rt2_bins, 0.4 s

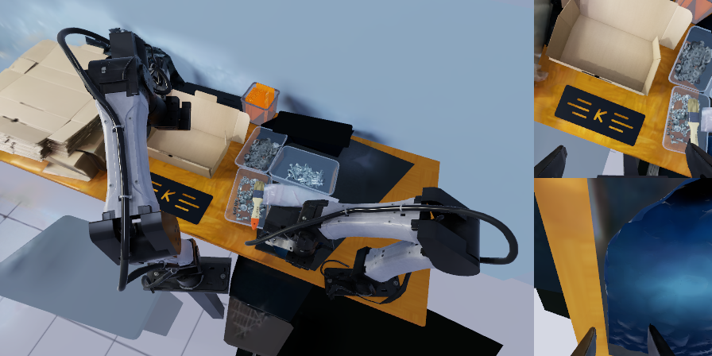R 58 -65 24, 0 -2 -100, 94 -34 1, 37. L 275 275 306, 46 -1 -89, 2 -100 2, 92. Camera -195 40 836, 53 -1 -85, 3 -100 3

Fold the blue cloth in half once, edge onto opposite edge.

0 128 128 128 129 128 128 255 128 128 128 128 128 128 0
